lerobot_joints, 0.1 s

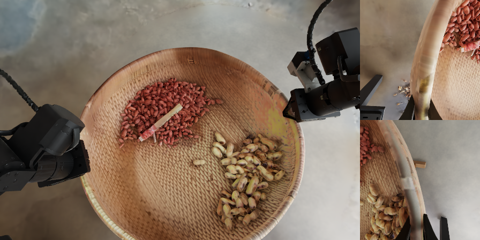R joints 17 92 79 -60 -13 9, 322 -239 459, 20 30 -93, 21 -94 -25, 15. L joints -41 70 61 -63 -6 -57, 203 224 461, 30 -13 -95, 25 -95 21, 14. Camera 26 2 1054, 42 2 -91, 1 -100 -2
{"right_j1.pos": 17.5, "right_j2.pos": 91.8, "right_j3.pos": 78.7, "right_j4.pos": -60.1, "right_j5.pos": -12.7, "right_j6.pos": 8.9, "right_grip.pos": 16, "left_j1.pos": -41.5, "left_j2.pos": 69.8, "left_j3.pos": 61.2, "left_j4.pos": -63.3, "left_j5.pos": -5.9, "left_j6.pos": -57.0, "left_grip.pos": 15}

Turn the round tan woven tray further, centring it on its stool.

{"right_j1.pos": 20.3, "right_j2.pos": 80.1, "right_j3.pos": 71.1, "right_j4.pos": -57.0, "right_j5.pos": -6.1, "right_j6.pos": 19.0, "right_grip.pos": 0, "left_j1.pos": -33.1, "left_j2.pos": 73.9, "left_j3.pos": 66.7, "left_j4.pos": -57.9, "left_j5.pos": -4.0, "left_j6.pos": -38.6, "left_grip.pos": 0}
